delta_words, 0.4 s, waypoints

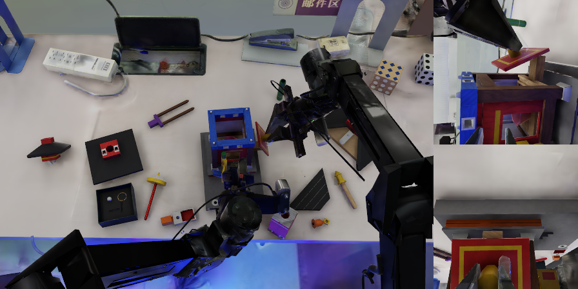R 106 771 445, -56 83 -4, 8 0 -100, 14. L 43 733 355, 20 28 94, 7 95 -30, 19. Camera 862, -1 88 48, 100 1 0

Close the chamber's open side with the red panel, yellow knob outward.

R left 4 up 3 near 1 tipleft 2 close 14 L right 0 tipaway 0 close 1
